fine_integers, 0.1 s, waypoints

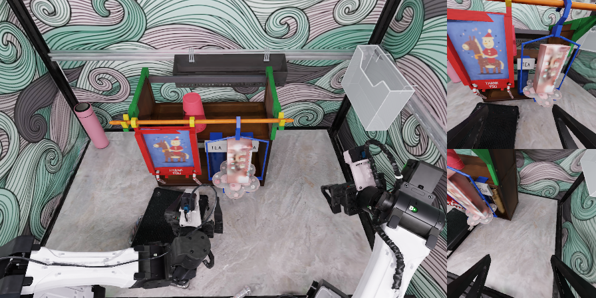R 226 -349 323, 75 21 -63, 27 -96 0, 93. L 221 15 262, 99 -12 -12, -11 -99 3, 99. Camera -127 -54 880, 65 0 -76, -1 -100 -1
22586,-34896,32255,-27144,-3682,-12875,9341,22131,1530,26232,22802,-983,20151,9877

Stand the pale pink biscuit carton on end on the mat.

22617,-34935,32262,-27178,-3832,-12805,9380,20941,2938,25632,22994,-1469,20099,9880
